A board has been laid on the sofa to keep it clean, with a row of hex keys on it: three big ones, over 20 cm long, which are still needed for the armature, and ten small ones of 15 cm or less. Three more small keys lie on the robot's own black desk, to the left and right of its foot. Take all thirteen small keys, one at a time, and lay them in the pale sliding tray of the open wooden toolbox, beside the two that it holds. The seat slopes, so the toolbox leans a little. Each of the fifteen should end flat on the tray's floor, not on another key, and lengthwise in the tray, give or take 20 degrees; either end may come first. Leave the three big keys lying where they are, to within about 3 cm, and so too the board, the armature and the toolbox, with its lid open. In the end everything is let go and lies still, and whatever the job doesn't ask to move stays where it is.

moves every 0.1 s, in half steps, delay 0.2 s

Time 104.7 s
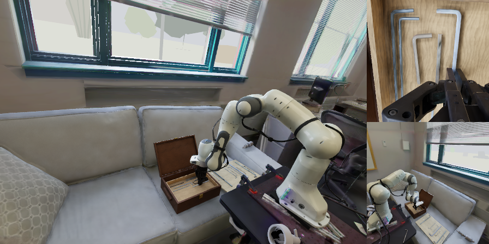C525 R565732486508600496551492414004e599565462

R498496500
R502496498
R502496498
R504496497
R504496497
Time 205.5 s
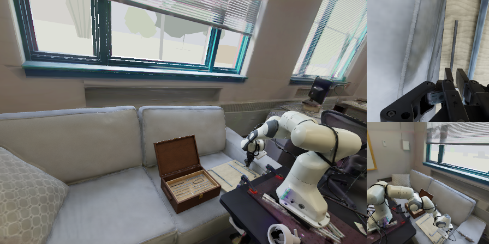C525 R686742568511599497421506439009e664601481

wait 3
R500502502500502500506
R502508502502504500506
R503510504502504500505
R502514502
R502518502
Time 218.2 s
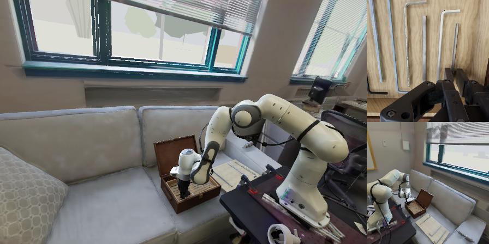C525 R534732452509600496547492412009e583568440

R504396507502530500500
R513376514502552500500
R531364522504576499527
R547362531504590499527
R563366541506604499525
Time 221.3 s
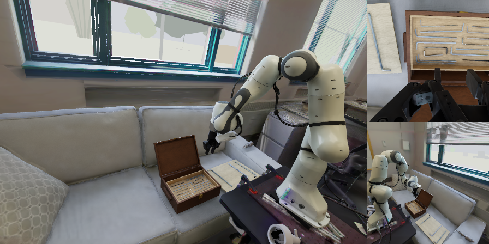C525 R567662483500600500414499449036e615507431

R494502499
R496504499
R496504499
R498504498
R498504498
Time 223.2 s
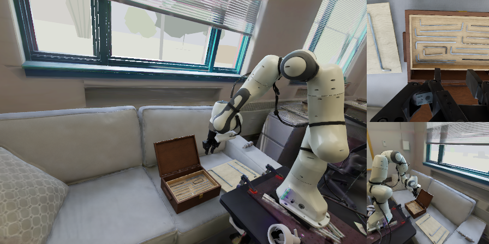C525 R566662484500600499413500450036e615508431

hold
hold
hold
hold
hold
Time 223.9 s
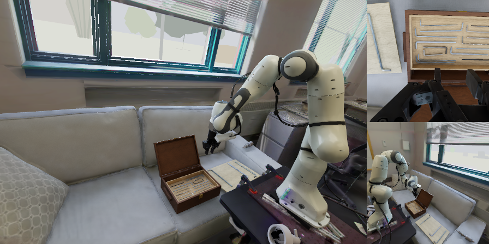C525 R566662484500600499413500450036e615508431

done
